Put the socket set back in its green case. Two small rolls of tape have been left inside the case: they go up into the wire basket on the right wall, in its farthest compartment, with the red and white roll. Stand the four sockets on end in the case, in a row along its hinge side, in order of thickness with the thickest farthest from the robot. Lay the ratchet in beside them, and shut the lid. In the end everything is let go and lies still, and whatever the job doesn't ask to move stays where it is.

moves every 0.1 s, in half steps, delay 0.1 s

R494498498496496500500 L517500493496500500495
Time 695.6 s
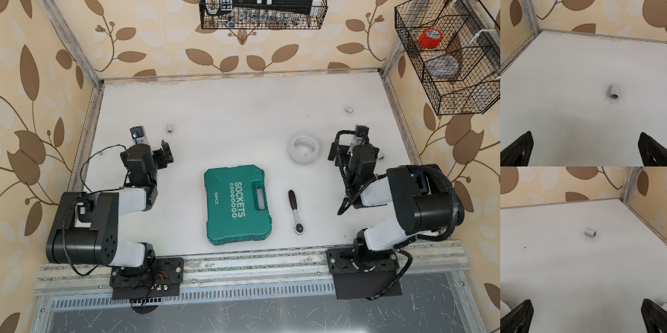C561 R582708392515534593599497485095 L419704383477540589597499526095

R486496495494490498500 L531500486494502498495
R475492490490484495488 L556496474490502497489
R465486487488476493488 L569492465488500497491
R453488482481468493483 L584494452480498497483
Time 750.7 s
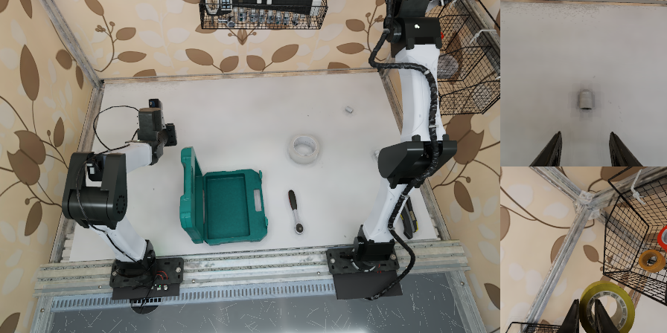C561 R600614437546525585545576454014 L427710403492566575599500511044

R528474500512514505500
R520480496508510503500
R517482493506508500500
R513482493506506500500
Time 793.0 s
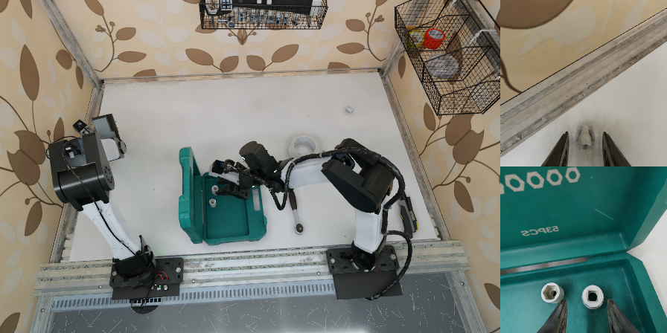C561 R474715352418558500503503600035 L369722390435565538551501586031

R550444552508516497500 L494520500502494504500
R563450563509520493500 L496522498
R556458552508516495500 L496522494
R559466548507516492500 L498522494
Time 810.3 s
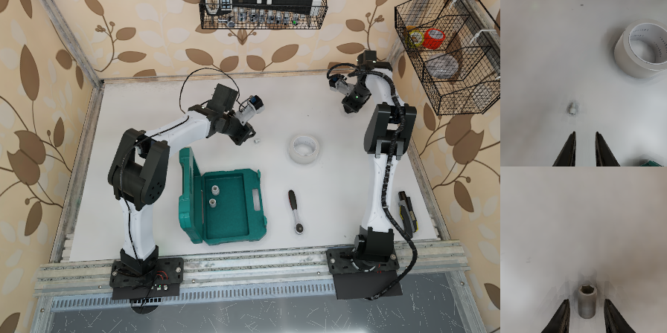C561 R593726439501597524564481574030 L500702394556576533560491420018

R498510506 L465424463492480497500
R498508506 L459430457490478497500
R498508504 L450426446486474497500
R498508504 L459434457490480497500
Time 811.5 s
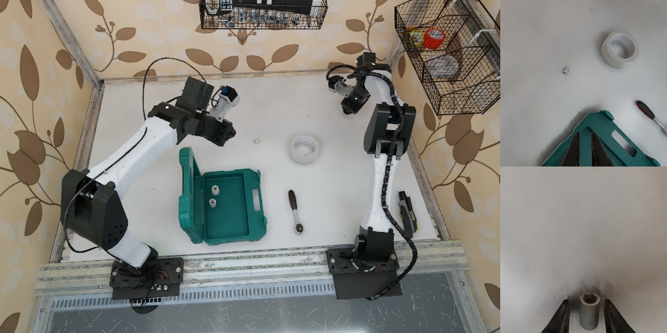C561 R592728440500597524564481575030 L485677376553576538577476440012

L444454450491478491495
L438464443487478491495
L431466433485474489500
L448466444489480489500
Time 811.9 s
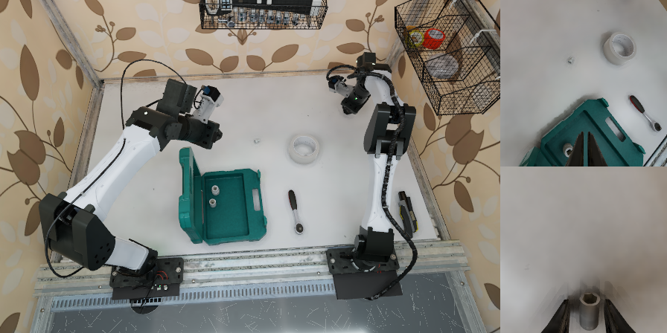C561 R592728440500597524564481574030 L476671369551576540582471450006

L448466440489482487500
L444474438487480487500
L433478429483478485500
L450478438487482487500
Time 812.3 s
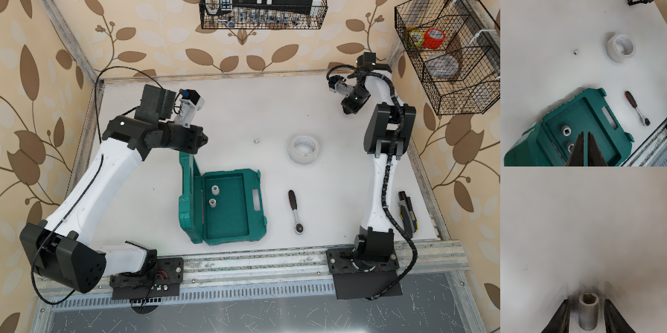C561 R593728440500597524564481574030 L467667362551575543585465460006

L453482436487482485495
L451492430485482485495
L438498421483476485500
L455492434487484487500
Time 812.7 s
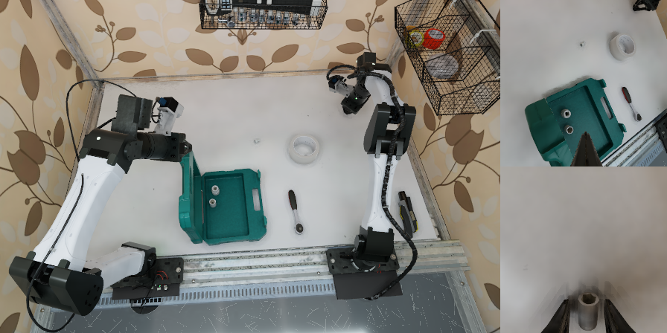C561 R593728440500597524564481574030 L458666354550574545586458472000

L463500429487484485500
L463512425485482483506
L454520414481478481500
L463524409484476479500
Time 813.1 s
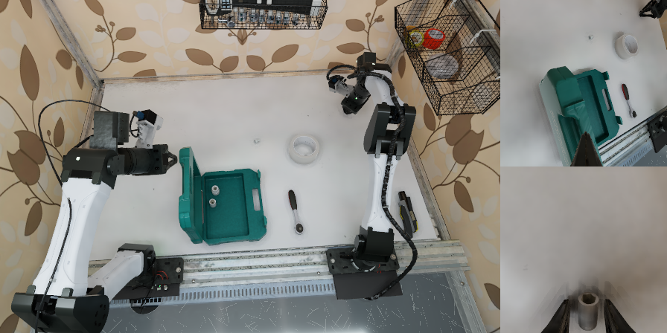C561 R593728440500597524564481574030 L450667345550573547586451485000

L477530408484480479500
L490534415485486481500
L504532426487490481500
L513530439489494481500
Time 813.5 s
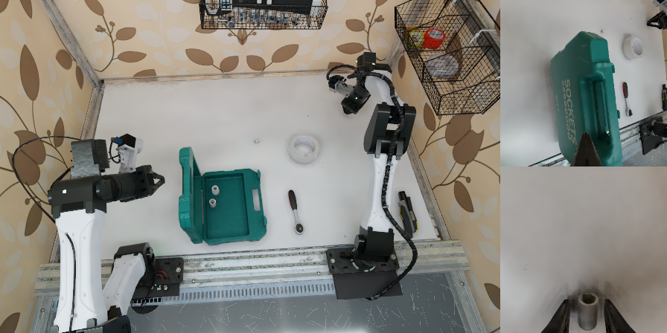C561 R593728440500597524564481574030 L445672334549571550583444500000

L518530447491496483500
L515520457495496486500
L515512463497496488500
L512510469497496490500
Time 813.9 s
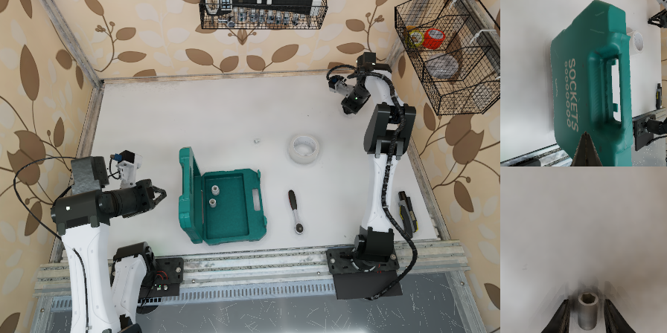C561 R593728440500597524564481574030 L446677329552570549579439505000

L512508471497498490500
L512508473497498490500
L512508475499498490500
L514508473499498492500
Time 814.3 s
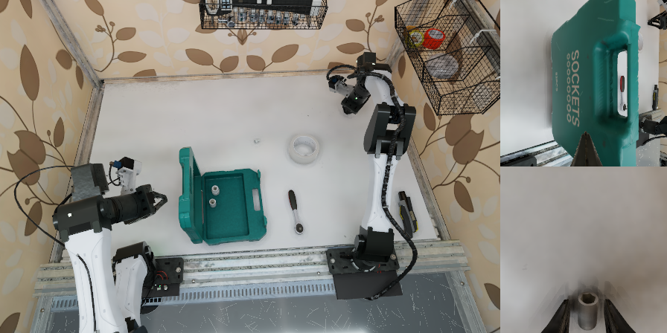C561 R593728440500597524564481574030 L447679326553570549577436508000

L514508475499498492500
L512502479498500494500
L509500483498500494500
L507496486
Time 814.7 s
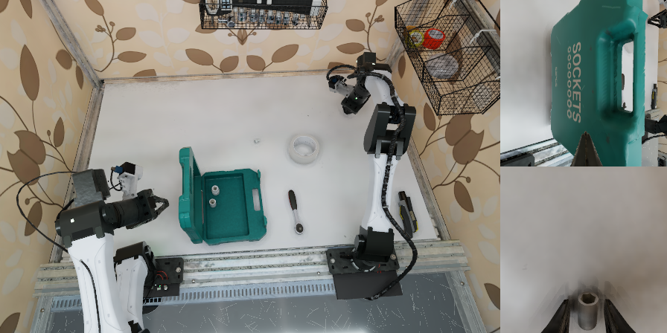C561 R593728440500597524564481574030 L447681325553569549576435509000

L509496489
L509496489
L509496489
L507496488
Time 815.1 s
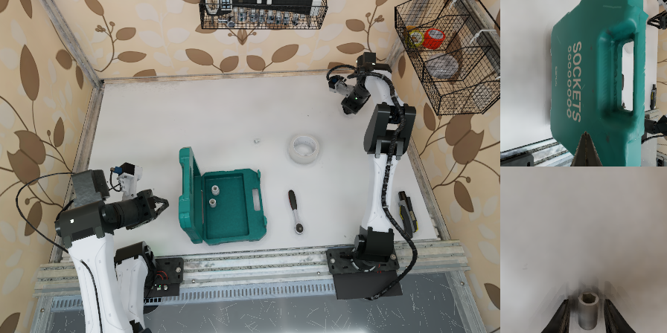C561 R593728440500597524564481574030 L447681324554569549575435509000

L507498490
L502498496
hold
hold
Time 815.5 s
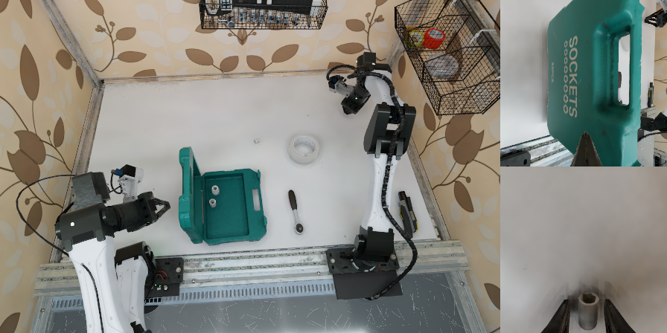C561 R593728440500597524564481574030 L448680323555568549574434509000

hold
hold
R500498500500500500495
R500498500500500500495
R500500500500500500492
